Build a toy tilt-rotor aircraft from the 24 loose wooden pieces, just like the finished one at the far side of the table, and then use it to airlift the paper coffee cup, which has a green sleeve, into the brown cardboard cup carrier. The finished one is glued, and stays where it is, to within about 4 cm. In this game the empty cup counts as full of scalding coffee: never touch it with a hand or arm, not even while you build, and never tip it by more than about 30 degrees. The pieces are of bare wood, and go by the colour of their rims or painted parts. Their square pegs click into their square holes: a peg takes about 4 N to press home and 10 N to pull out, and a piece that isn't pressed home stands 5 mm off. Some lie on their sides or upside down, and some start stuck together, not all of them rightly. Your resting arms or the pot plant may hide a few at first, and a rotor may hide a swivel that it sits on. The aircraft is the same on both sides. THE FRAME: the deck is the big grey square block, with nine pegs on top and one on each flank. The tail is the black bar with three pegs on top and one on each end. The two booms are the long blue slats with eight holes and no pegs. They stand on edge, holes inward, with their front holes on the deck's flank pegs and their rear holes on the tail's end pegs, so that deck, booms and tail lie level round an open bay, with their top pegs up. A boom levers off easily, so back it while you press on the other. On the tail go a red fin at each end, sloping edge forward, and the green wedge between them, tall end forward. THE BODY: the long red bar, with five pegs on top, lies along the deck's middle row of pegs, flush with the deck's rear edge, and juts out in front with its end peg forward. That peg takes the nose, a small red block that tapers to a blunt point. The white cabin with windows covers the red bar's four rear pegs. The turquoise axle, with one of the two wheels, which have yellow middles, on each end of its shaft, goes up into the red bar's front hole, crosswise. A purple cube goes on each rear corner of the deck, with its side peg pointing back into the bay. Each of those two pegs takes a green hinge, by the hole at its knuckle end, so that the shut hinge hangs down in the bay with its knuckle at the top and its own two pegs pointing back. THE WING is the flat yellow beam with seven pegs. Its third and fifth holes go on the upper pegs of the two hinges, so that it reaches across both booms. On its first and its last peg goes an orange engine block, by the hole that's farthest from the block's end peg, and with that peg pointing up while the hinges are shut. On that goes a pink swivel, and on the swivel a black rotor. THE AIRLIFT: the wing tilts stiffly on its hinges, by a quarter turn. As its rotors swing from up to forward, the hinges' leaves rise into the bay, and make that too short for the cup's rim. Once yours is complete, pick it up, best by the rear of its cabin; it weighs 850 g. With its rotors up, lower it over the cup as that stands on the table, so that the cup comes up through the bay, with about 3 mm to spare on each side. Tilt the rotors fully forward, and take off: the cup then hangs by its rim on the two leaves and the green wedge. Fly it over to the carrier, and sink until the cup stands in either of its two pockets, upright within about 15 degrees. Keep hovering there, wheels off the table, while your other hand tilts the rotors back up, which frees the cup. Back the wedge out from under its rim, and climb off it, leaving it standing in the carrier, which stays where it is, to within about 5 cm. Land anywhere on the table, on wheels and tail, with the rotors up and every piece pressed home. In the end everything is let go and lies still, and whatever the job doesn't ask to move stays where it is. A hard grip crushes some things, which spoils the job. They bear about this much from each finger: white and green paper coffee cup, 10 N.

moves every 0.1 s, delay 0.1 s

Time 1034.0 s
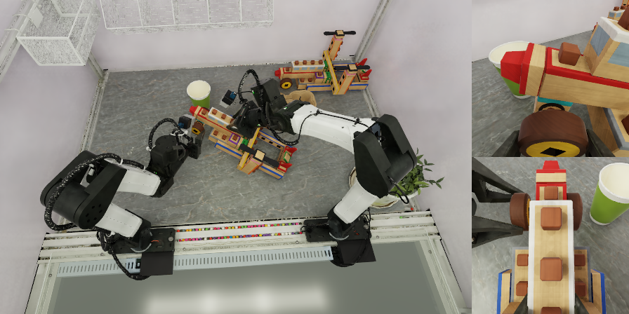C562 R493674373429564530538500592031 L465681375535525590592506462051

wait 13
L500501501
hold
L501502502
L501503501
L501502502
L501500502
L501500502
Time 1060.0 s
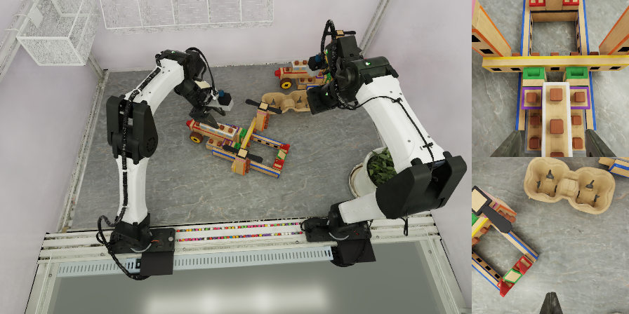C562 R559653372485590541596502529000 L486678378559577476462501408053

R529485480498514498500 L502506499
R524487482498512498500 L501503499
R521489484499510498500
R519488485499509498500
R517488486500508498500
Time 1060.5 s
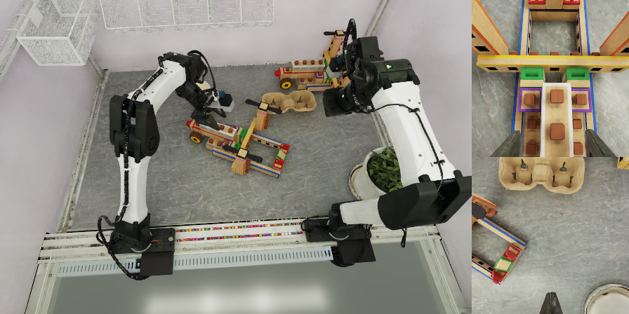C562 R568650366492591540599502515000 L487680378559577475463498407053

R514489488500507498500
R513490490500506498500
R512490490500506498500
R512490491500506498500
R512489491500505498500
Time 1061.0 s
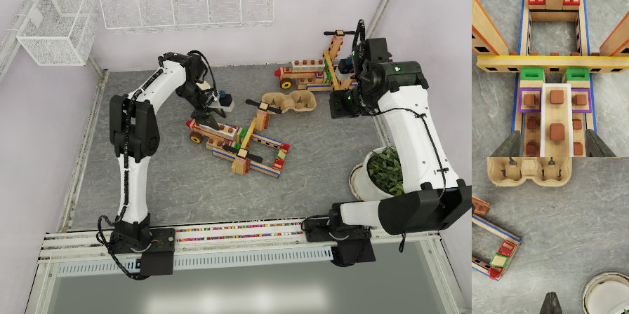C562 R571649363495592540600502508000 L487680378559577475462498407053

R511489493501504498500
R509491494501503498500
R506492496501502498500
R505492496
R505493497
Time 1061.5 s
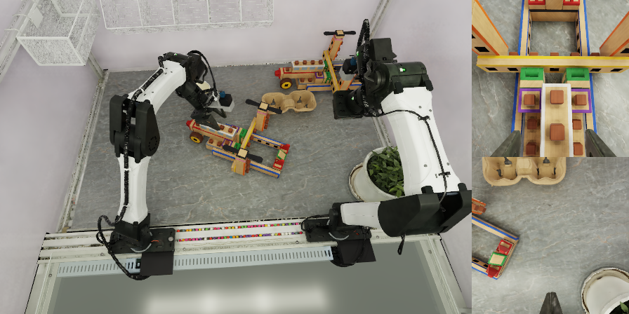C562 R572648362496592540600501506000 L487680378559577475463498407053

R505493497
R505494498
R503496498
R502498499
hold
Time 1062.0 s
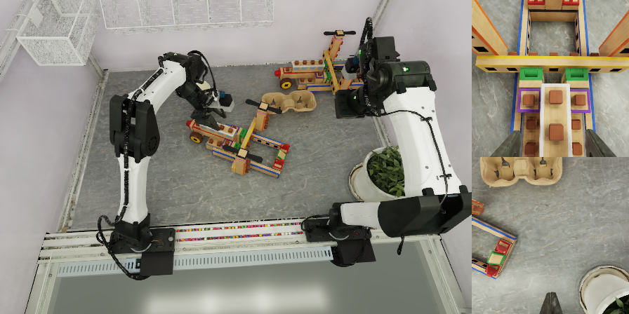C562 R573646362498591540600500505000 L487680377559577474463498407053

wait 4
L503502497501501499500
L506505493501501498500
L509510492
L511511492
L513507496503499497500
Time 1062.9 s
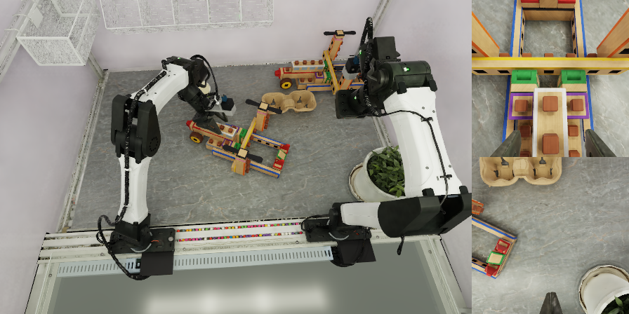C562 R573646362498591540600500505000 L489685374558576471461495408053

L512504498504498497500
L509500500504498497500
L508498501504498497500
L507498501504498497500
L507499499503499498500
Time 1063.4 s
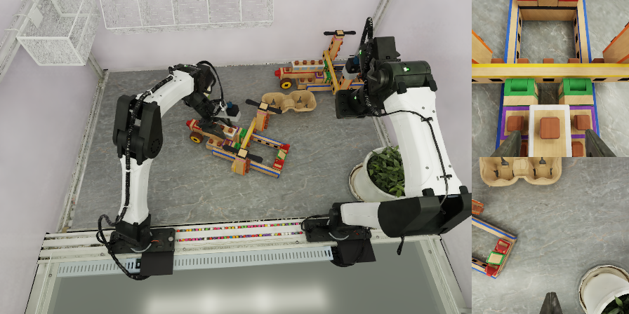C562 R573646362498591540600500505000 L492689374558577473461497408053

L507499499503499498500
L507499499503499498500
L506500499502499498500
L504498500502499498500
L503498499
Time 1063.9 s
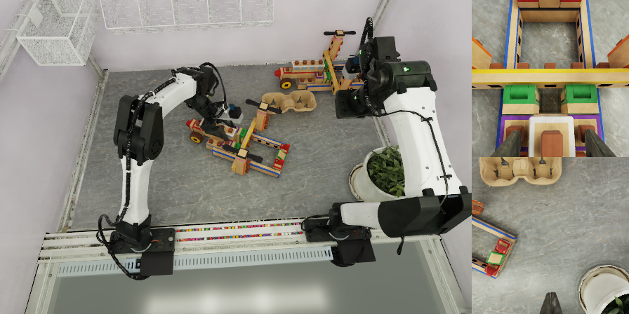C562 R573646362498591540600500505000 L494690373559576474461498408053

L502498499
L501498499
L500498499
L500498499
L500498499
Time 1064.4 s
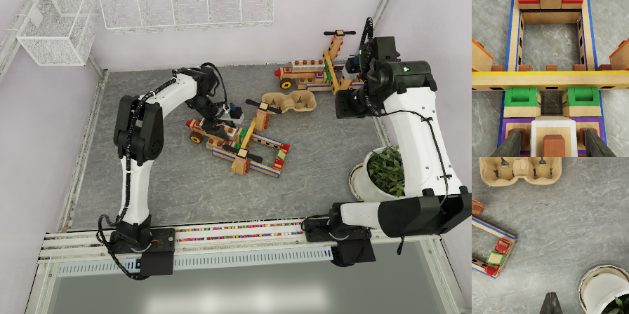C562 R573646362498591540600500505000 L494690373560576474461499408053

L500498499
L500498500
L500498500
L500498500
L500498500
L500498500
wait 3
L500499500500500500460
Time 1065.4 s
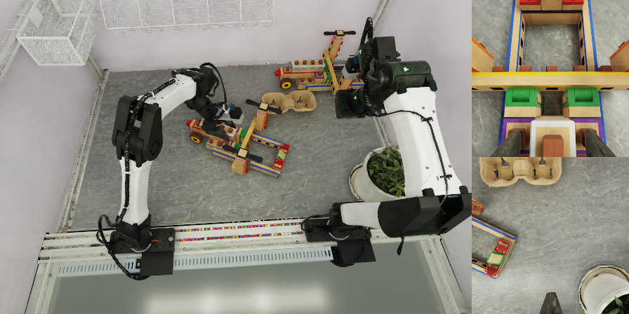C562 R573646362498591541600500505000 L494690373560576475462500408053

L500499500500500500460
L500499500500500500467
L500499500500500500470
L500499500500500500470
L500499500500500500470
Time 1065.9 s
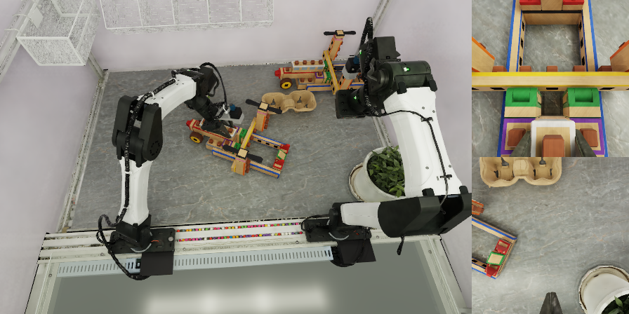C562 R573646362498591541600500505000 L494690373560576475462500408031

L500491500
L500483501
L497470504500496501490
L494458507500492501490
L491450512501486500490
L490442515502481498490
L488436518504477496490
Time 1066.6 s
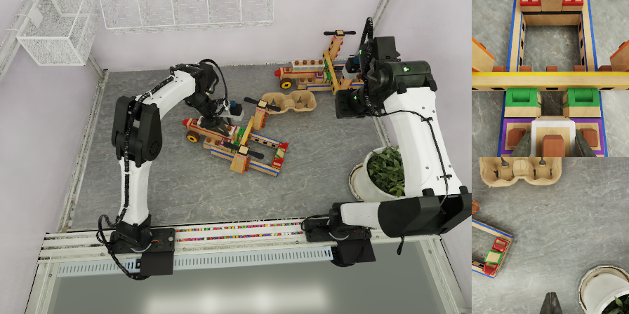C562 R573646362498591541600500505000 L492685373556580476469493405031

L488432522505475494490
L489432521505474491490
L490435519504475491490
L493442515504478490490
L494447514505480489490
